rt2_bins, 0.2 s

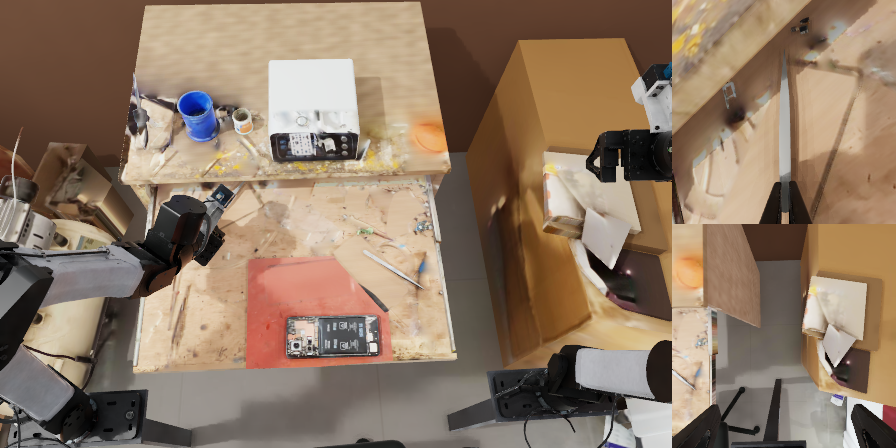R 277 -448 298, 44 -1 -90, -2 -100 0, 95. L 346 203 23, 70 -18 -69, -55 -75 -36, 7. Camera -88 9 885, 44 -5 -90, -6 -100 3

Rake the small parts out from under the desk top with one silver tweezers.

0 128 128 128 128 128 128 0 144 117 123 129 130 131 255
